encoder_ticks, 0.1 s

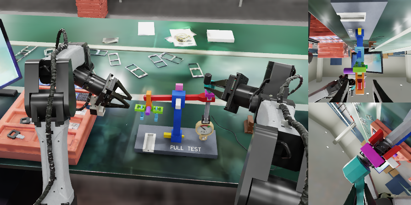R joints -16 76 53 -5 -68 104, 355 -137 281, 57 81 -17, -60 26 -75, 12. L joints 8 122 104 -87 58 -73, 387 109 178, -2 -86 -51, 100 -2 0, 38. Camera -262 -45 730, 76 8 -64, 10 -99 0
1870,2910,2649,1993,1274,3230,12,2134,3438,3235,1060,2710,1215,38

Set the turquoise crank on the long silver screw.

1869,2911,2638,2003,1276,3228,0,2134,3438,3235,1060,2710,1215,39
